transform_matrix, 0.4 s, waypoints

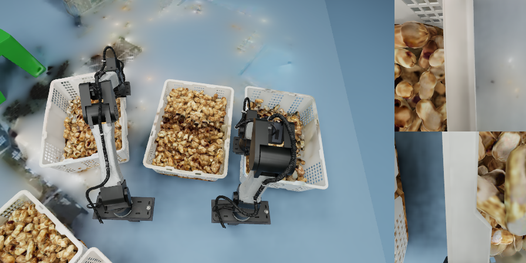R 260 -250 165, 15 -11 -98, -10 -99 10, 12. L 555 337 152, 38 16 -91, 20 -98 -9, 12. Camera -162 -36 1075, 49 -1 -87, 3 -100 2
right matrix: 0.984 -0.099 0.148 0.260 -0.083 -0.991 -0.109 -0.250 0.157 0.095 -0.983 0.165; gripper: 0.012
left matrix: 0.905 0.198 0.377 0.555 0.147 -0.976 0.159 0.337 0.399 -0.089 -0.912 0.152; gripper: 0.012

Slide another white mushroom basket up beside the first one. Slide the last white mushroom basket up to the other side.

right matrix: 0.966 -0.152 0.211 0.266 -0.143 -0.988 -0.056 -0.207 0.217 0.024 -0.976 0.173; gripper: 0.000
left matrix: 0.891 0.070 0.448 0.583 0.028 -0.995 0.100 0.259 0.453 -0.077 -0.888 0.195; gripper: 0.000
